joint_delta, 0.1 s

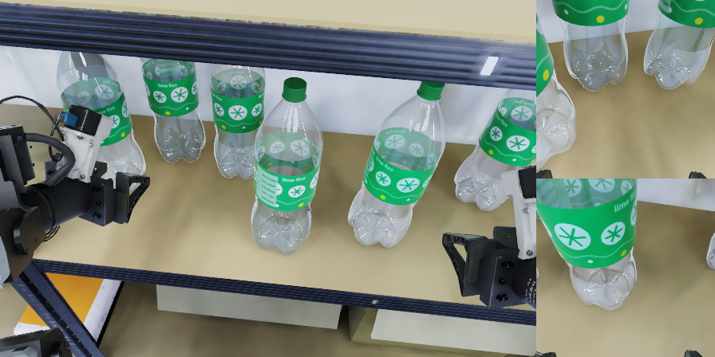R joints 9 15 24 -37 -6 -2, 204 -219 172, 84 24 -48, 26 -96 -2, 70. L joints 18 51 18 2 34 15, 289 268 135, 85 -30 -43, -31 -95 5, 78. Camera -93 26 549, 70 4 -72, 9 -100 3

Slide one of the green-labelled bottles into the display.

R391616442653298388501 L452607465669507467499
